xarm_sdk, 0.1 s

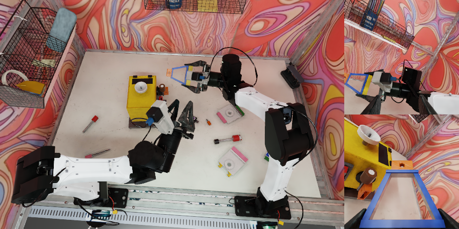R 453 5 201, 29 94 -20, 76 -10 64, 78. L 226 14 345, 93 -29 23, -37 -81 46, 46. Camera -87 24 853, 48 3 -88, 6 -100 0
right.set_servo_cartesian([453.0, 5.0, 200.6, 107.2, -47.7, 150.0])
right.set_gripper_position(723)
left.set_servo_cartesian([226.0, 13.9, 344.6, 63.1, -59.2, 96.3])
left.set_gripper_position(430)

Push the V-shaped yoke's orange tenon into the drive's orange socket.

right.set_servo_cartesian([469.3, -9.3, 173.2, 99.5, -32.6, 153.6])
right.set_gripper_position(336)
left.set_servo_cartesian([226.0, 14.0, 344.5, 63.1, -59.1, 96.3])
